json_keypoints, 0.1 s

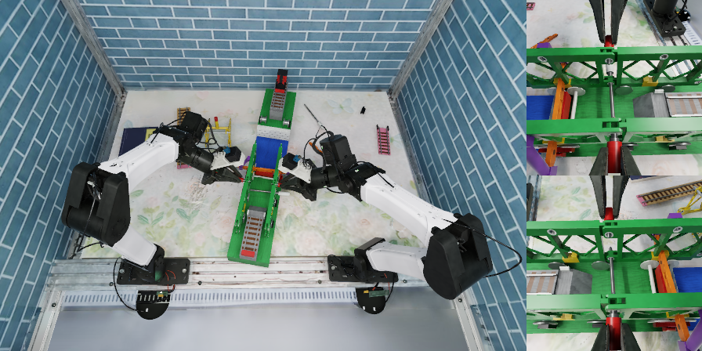R 213 -72 161, 15 80 -58, 98 -20 -2, 11. L 235 66 160, -16 -80 -57, -98 20 -1, 11. Camera -171 13 890, 49 -3 -87, -1 -100 2
{"right": {"points": [195.8, -168.1, 230.7, 198.3, -69.3, 160.9, 228.7, -75.4, 160.3]}, "left": {"points": [254.1, 162.3, 228.6, 219.8, 68.9, 159.7, 250.5, 62.7, 159.9]}}

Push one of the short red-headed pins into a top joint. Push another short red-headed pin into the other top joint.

{"right": {"points": [201.0, -167.9, 231.6, 209.2, -70.1, 161.7, 228.8, -74.0, 161.4]}, "left": {"points": [263.0, 158.0, 229.1, 235.5, 62.9, 160.6, 255.1, 59.1, 160.9]}}
